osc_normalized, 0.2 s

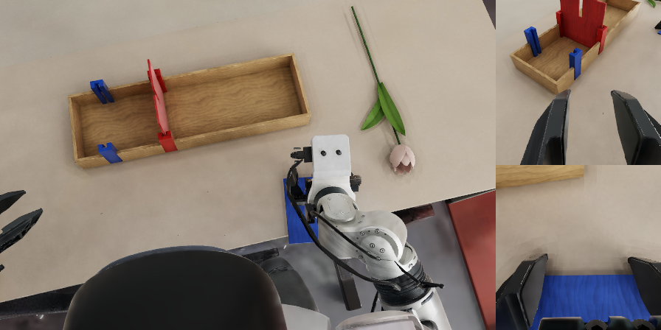R 243 -165 12, 63 -4 -78, -7 -100 -1, 66. L 220 238 124, 59 -71 -38, -77 -64 1, 31. Camera 70 -32 682, 28 -4 -96, -14 -99 0

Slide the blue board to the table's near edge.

[-0.015, -0.001, -0.056, -0.013, 0.034, -0.006, -0.62, 0.000, 0.000, 0.000, 0.000, 0.000, 0.000, 0.20]
